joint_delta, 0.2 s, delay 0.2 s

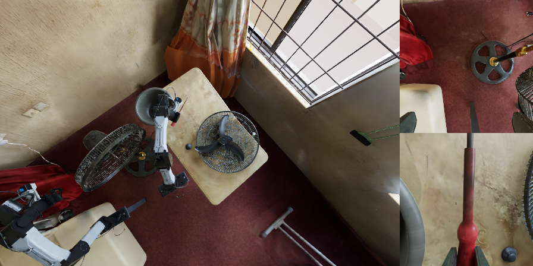R joints -28 119 116 -75 18 29, 368 -486 176, 3 -37 -93, -86 -48 17, 18. L joints 13 77 98 -84 5 11, 276 278 318, 47 2 -88, 1 -100 -1, 92. Camera 16 -441 1201, 17 -11 -98, -51 -86 1

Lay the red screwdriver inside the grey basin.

R584477528676386322486
